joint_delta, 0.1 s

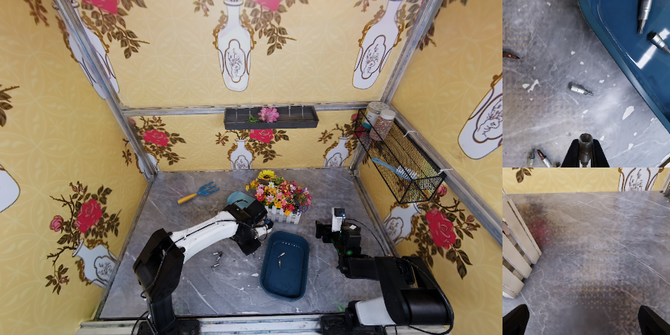R joints -1 84 14 43 -2 2, 350 -307 84, 90 1 -43, 0 -100 -3, 93. L joints -46 106 80 -57 4 12, 250 30 94, 4 -13 -99, -85 -53 3, 10. Camera -104 13 892, 70 0 -71, -2 -100 -2

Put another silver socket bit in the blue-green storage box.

L426514558457464289490
